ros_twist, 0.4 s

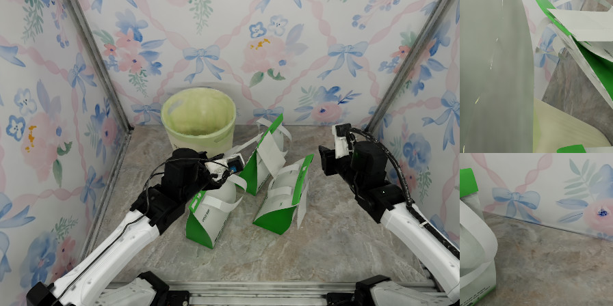R 378 -213 300, 93 15 -33, 20 -97 11, 47. L 309 115 331, 82 -48 -31, -52 -40 -76, 0. Camera -143 84 899, 64 1 -77, 1 -100 0

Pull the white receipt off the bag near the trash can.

right_twist: {linear: {x: 0.028, y: 0.136, z: 0.052}, angular: {x: -0.47, y: -0.25, z: 0.39}}
right_gripper: {position: 0.046}
left_twist: {linear: {x: 0.139, y: 0.042, z: 0.039}, angular: {x: 0.27, y: -0.44, z: -0.13}}
left_gripper: {position: 0.000}
